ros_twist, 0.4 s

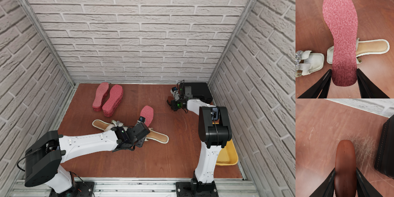R 511 -252 51, 57 23 -79, 38 -93 0, 43. L 254 -6 85, 51 -15 -85, -40 -91 -8, 56. Camera -52 -57 802, 63 -1 -78, 0 -100 1

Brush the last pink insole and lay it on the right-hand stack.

right_twist: {linear: {x: 0.000, y: 0.000, z: 0.000}, angular: {x: 0.00, y: 0.00, z: 0.00}}
right_gripper: {position: 0.028}
left_twist: {linear: {x: 0.134, y: 0.041, z: -0.004}, angular: {x: 0.00, y: 0.04, z: -0.58}}
left_gripper: {position: 0.045}
